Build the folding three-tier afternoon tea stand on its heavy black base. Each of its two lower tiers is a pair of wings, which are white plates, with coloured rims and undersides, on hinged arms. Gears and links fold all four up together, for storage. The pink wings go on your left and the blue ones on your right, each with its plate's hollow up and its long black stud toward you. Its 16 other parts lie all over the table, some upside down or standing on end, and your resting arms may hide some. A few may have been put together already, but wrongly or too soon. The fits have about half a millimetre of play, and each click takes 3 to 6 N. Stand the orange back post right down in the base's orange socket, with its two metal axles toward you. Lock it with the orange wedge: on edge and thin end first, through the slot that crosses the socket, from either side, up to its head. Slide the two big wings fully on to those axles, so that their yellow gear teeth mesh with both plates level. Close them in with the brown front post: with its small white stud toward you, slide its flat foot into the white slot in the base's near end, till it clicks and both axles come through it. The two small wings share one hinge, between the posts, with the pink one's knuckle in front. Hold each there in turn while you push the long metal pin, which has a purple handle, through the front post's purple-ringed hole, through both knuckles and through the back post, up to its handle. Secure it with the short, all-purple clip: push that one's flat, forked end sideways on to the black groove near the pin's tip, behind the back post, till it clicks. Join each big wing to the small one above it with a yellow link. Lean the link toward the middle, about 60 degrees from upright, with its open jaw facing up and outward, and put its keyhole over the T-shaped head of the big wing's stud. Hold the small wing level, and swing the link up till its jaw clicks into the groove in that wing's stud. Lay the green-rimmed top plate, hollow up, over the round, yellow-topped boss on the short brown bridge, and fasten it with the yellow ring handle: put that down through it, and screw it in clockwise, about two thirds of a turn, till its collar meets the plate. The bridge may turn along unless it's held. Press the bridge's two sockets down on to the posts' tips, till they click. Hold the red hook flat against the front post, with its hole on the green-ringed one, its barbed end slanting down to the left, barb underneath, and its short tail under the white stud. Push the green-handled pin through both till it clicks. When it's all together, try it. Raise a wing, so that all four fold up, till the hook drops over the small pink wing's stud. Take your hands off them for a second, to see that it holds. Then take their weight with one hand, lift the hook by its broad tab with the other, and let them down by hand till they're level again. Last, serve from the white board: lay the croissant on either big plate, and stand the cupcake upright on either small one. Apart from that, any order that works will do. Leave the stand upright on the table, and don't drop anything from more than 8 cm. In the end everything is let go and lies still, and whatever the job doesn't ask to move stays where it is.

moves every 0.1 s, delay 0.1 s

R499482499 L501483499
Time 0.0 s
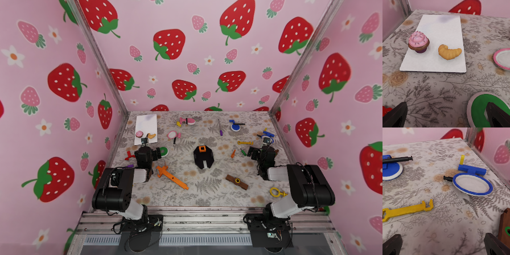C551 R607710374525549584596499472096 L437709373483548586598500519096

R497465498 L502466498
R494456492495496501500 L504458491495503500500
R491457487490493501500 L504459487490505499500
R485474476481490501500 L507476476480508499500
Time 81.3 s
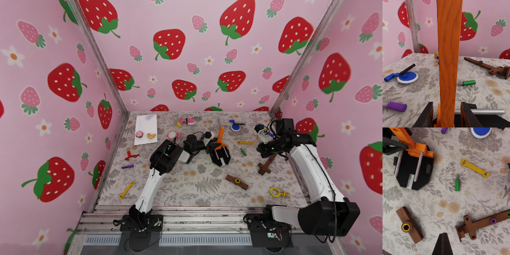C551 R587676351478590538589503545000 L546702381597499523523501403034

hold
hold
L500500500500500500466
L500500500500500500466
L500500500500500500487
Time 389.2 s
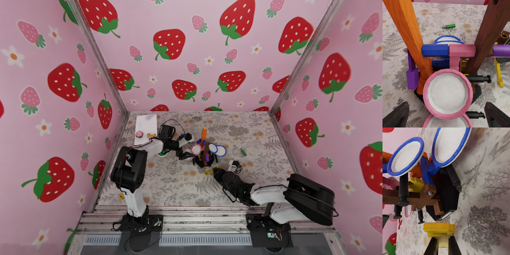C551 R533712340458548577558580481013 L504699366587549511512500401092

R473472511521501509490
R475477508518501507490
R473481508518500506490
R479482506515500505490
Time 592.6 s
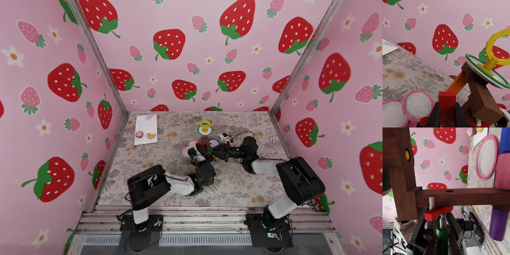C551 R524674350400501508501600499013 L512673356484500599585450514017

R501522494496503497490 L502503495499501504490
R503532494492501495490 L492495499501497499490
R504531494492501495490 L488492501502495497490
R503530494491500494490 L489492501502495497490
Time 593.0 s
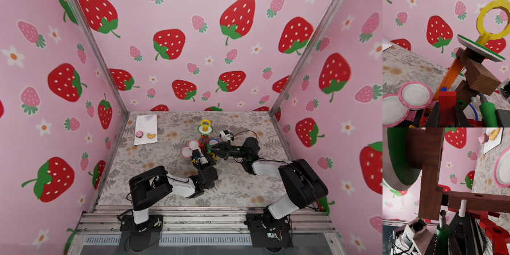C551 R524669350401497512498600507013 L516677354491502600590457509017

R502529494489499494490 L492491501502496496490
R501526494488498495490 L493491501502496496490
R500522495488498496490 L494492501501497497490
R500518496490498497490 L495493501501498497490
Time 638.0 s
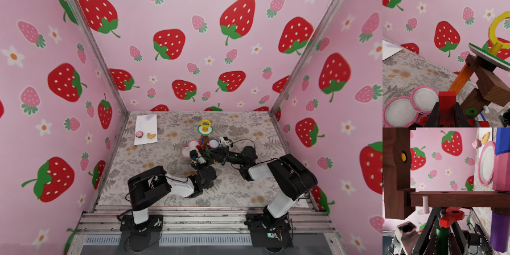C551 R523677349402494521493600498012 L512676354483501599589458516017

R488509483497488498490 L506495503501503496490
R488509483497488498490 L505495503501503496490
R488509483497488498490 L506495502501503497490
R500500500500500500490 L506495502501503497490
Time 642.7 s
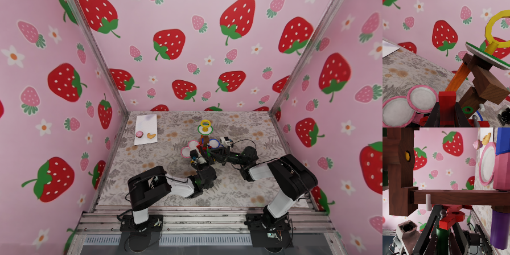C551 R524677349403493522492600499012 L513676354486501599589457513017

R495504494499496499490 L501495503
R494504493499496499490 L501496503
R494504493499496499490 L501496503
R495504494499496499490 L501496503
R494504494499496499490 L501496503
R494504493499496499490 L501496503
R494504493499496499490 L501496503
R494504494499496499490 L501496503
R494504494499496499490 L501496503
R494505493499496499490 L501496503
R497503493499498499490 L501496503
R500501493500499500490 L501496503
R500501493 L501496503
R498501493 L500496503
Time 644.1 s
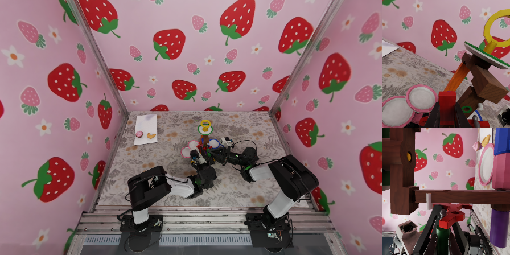C551 R524677349403493523492600499012 L513676354487501599589457512017

R497501494 L499496503
R497501494 L498496503501498498490
R497501494 L498496503501498498490
R497501494 L498496503501498498490
R497501494 L498496503501498498490
R497501494 L498496503501498498490
R497501494 L498496503501498498490
R497501494 L498496503501498498490
R497501494500497500490 L498496503501498498490
R497501494500497500490 L498496503
R497501494500497500490 L498496503501498498490
R494503495500496500490 L498496503501498498490
R492504495500495500490 L498496503501498498490
R491505496500495500490 L498496503
R491506496500495499490 L499496503
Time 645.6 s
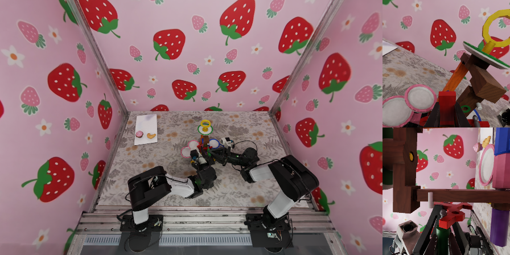C551 R524677349403492524492600499012 L514676354487501599589456512017

R491505496499495499490 L499496503
R492506495499495499490 L499496502
R492506495499495499490 L499496502
R492506495499495499490 L499496502
R492506495499495499490 L500496502
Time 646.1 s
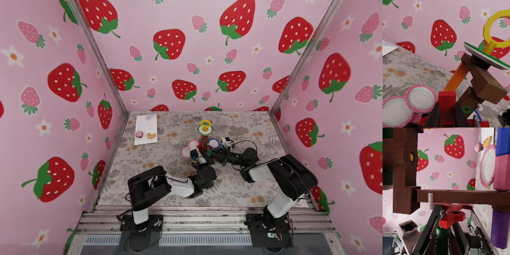C551 R524677349403492524491600500012 L513676354487501599589456512017

R492506495499495499490 L499496502
R492506495499495499490 L499496502
R492506495499495499490 L500496502
R492506495499495499490 L500496502
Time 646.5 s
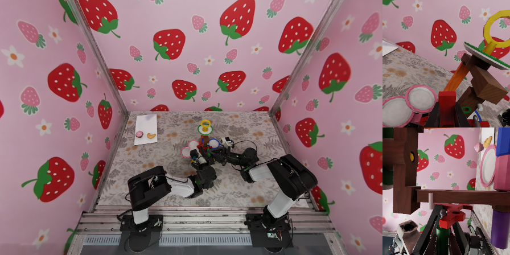C551 R524677349403491524491600500012 L513676354487501599589456512017

R492506495499495499490 L500496502
R492506495498495499490 L500496502
R492506495498495499490 L500496502
R491506494498494499490 L500496502
R489507494498494499490 L500496502
R488508493498493499490 L500496502
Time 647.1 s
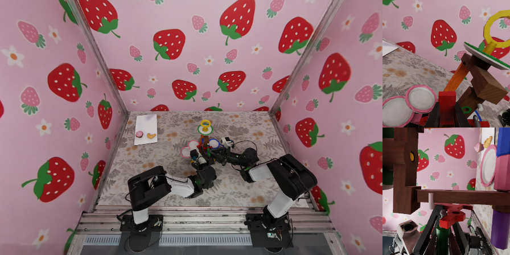C551 R524677349403491524491600500012 L513676354487501599589456512017

R487509493497492499490 L500496502
R488509493497493498490 L501496502
R489508492497493498490 L502496502
R490509492497493498490 L503496502
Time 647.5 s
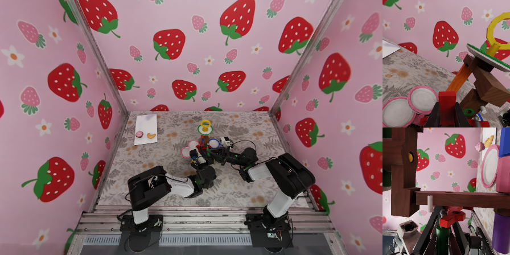C551 R523677350403490523490600501012 L512676354485501599589456514017

R490509492497493498490 L503496502
R490509492497493498490 L503496502
R490509492497493498490 L503496502
R490509492497493498490 L504496502
R490509492497493498490 L504496501
R490509492497493498490 L503496502
R490509492497493498490 L503496502
R490509492497493498490 L503496502
R490509492497493498490 L503496502
R490509492497493498490 L504496501
R489510490497492498490 L504496501
R488511489496491498490 L503496502
R488511489496491498490 L503496502
R488511489496491498490 L504496502
R489511489496491498490 L504496501
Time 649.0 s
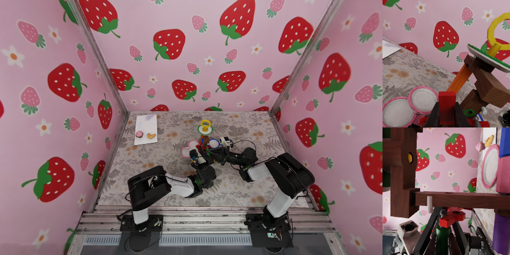C551 R523677350403490523490600500012 L512676355484501599589456514017

R489511489496491498490 L505496501
R489511488497491498490 L505496501
R489511488497491497490 L505496501
R489511489497491497490 L505496501
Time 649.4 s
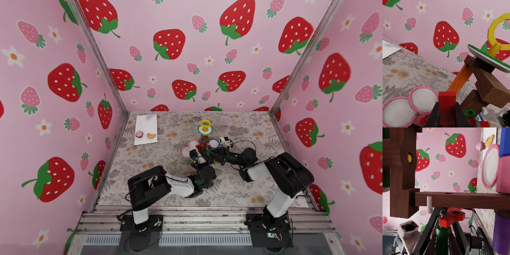C551 R523677350403490523490599500012 L512676355484501599589456515017

R489511488497491497490 L505496501
R489511488497491497490 L505496501
R489511488497491497490 L505496501
R489511488497491497490 L505496501
R489511489497491497490 L505496501
R489511488497491497490 L505496501
R489511489497491498490 L505496501
R488512490496491498490 L505496501
R488512491496491498490 L505496501
R488512491496491497490 L505496501
R489512490497491497490 L506496501501503498490
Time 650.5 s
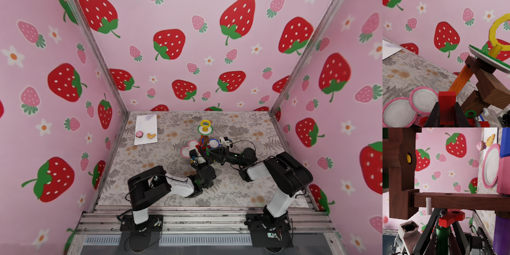C551 R523677350403489522489599500012 L512676355483501599589456515017

R489512490497491497490 L506496501501503498490
R489512490497491497490 L506496501501503498490
R489512490497491497490 L507496500501503498490
R490512491496491497490 L507496500501503498490
R490512493497492497490 L507496500501503498490
R490512495497492497490 L507496500501503498490
R490512497497492497490 L507496500501503498490
R490512499496492497490 L508496500501503498490
R491512501496493497490 L509496499501504498490
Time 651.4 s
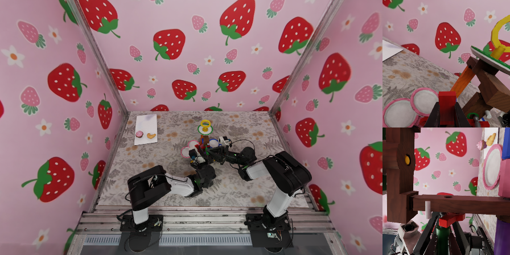C551 R522677351403489521489599500012 L511676355482501598589456516017

R492512500496494497490 L510496499501504498490
R493512499496494497490 L511497499501505498490
R493512499496495497490 L511496498501505498490
R493512499496495497490 L512496498501505498490
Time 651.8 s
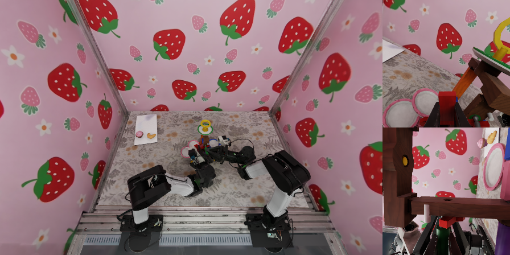C551 R521677351402489519489599500012 L510676355481501598588456517017

R493512499496496498490 L512496498501505498490
R494512499496496498490 L512496498501505498490
R494512499496496498490 L512497498501505498490
R494512499496496497490 L512496498501505498490
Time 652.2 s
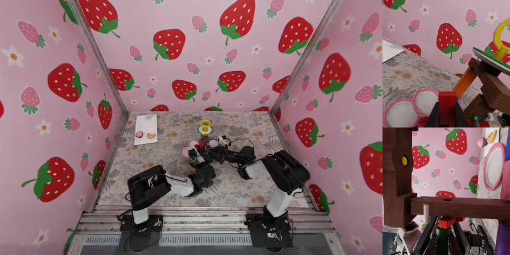C551 R521677351402489519489599499012 L510676355481501598588456517017

R494512499496496497490 L512496498501505498490
R494512499496496497490 L512496498501505498490
R494512499497496497490 L512496498501505498490
R494512499497496497490 L512496498501505498490
R494512499496496497490 L512497498501505498490
R494511496497495498490 L512496498501505498490
R493509493497495498490 L512496498501505498490
R493509490497495498490 L512496498501505498490
R493509488497494498490 L512496498501505498490
R493509486497494498490 L512496498501505498490
R494510484497495498490 L511496499501505498490
R495511482497495497490 L511496499501505498490
R495512481497495497490 L510496500501505498490
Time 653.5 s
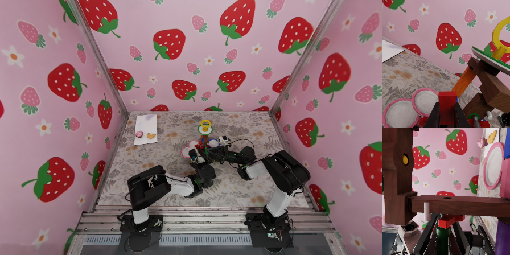C551 R522677350403489520489599499012 L511676355482501598589457517017

R494512483497494497490 L509497500501504498490
R493512484497493497490 L508496501501504498490
R492512484497492497490 L507496502501504498490
R492512484497492496490 L507497502501504498490
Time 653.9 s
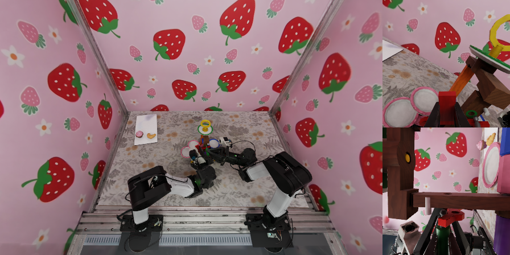C551 R522677350403489522488599499012 L511676354483501598589457516017

R492512484497492496490 L507496502501503498490
R492512485497491496490 L507496502501503498490
R491512485498491497490 L507497502501503498490
R491512485498491497490 L507496502501503498490
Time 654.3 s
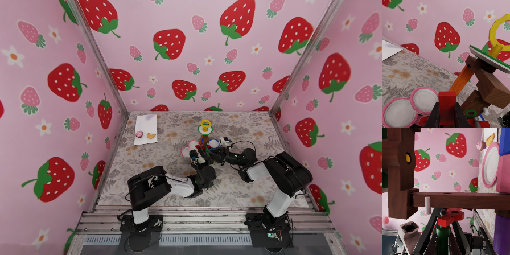C551 R523677350403489523488599499012 L511676354483501599589457516017

R491511485498491497490 L507496502501503498490
R491511485498491497490 L507496502501503498490
R491511485498491497490 L507496502501503498490
R491511485498491497490 L507496502501503498490
R491512485497491497490 L507496502501503498490
R500500500500500500490 L507497502501503498490
L507497502501503498490
L507496502501503498490
L506497502501503498490
L506497502501503498490
R499501496 L506497502501503498490
R500501493 L506497502501503498490
R500501491 L506497502500503498490
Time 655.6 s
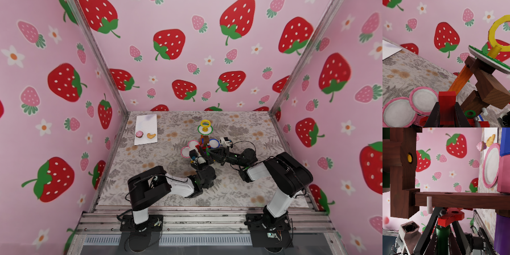C551 R523676350404489524488599499012 L512675354484501599588456515017

R498501491 L505498502
R497502492500497499490 L503498502
R496501492500496499490 L502497502
R496501493500496499490 L502497502
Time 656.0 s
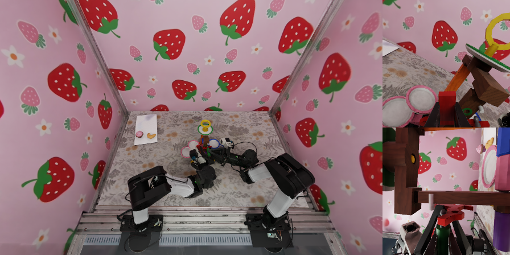C551 R524676349404489526488599499012 L513676354486501599588455513017

R496501493500496499490 L502497502
R496502492500496499490 L502497502
R495502492500496499490 L502497502
R495502493500496499490 L501497502
R495501493500496499490 L501497502
R495501493500496500490 L501497502
R495501493500496500490 L501497502
R495501493500496500490 L501497502
R495501493500495500490 L501497502
R498501493500497500490 L501497502
R500501493500500500490 L501497502
R500501493 L501497502
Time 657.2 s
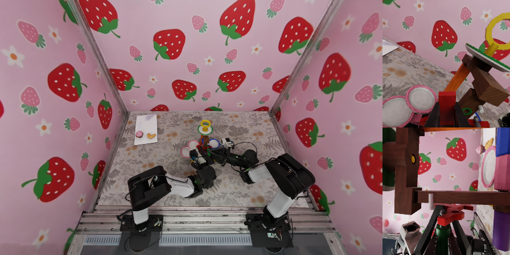C551 R524677349404489527488599499012 L513676354486501599588455513017

R498500493 L500497502
R497500494500497499490 L499496502
R496500494501496499490 L499496501
R496500494501496499490 L499497501
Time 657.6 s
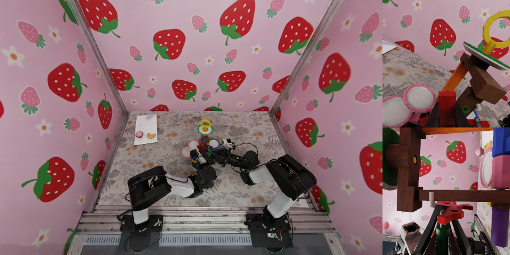C551 R525677349405489530488599499012 L514676354488501599588455512017

R496500494501496500490 L499497501
R496500494501496500490 L498497501
R496500494501496499490 L498497501
R496500494501496499490 L498497501
R496500493501496500490 L498497501
R496500494501496500490 L498497501
R496500494501496500490 L498497501
R496500494501496500490 L498497501
R494501494501494500490 L498497501
R492503495500493500490 L498497501
R490504495500491500490 L498497501
R488505495500490500490 L498497501
